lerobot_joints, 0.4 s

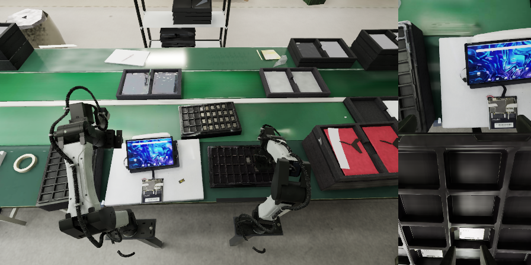R joints -9 93 57 -51 0 81, 274 -323 47, 3 0 -100, -100 -1 -3, 24. L joints 14 78 98 -84 5 12, 275 332 306, 45 1 -89, 0 -100 -1, 94. Camera -146 -5 990, 55 -2 -83, -3 -100 1
{"right_j1.pos": -8.8, "right_j2.pos": 93.5, "right_j3.pos": 56.8, "right_j4.pos": -51.3, "right_j5.pos": 0.0, "right_j6.pos": 80.7, "right_grip.pos": 25, "left_j1.pos": 13.6, "left_j2.pos": 77.6, "left_j3.pos": 97.7, "left_j4.pos": -83.9, "left_j5.pos": 5.2, "left_j6.pos": 12.4, "left_grip.pos": 100}

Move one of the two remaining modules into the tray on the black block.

{"right_j1.pos": -8.7, "right_j2.pos": 96.9, "right_j3.pos": 56.7, "right_j4.pos": -51.0, "right_j5.pos": 0.2, "right_j6.pos": 80.7, "right_grip.pos": 25, "left_j1.pos": 13.6, "left_j2.pos": 77.6, "left_j3.pos": 97.7, "left_j4.pos": -83.9, "left_j5.pos": 5.2, "left_j6.pos": 12.4, "left_grip.pos": 100}
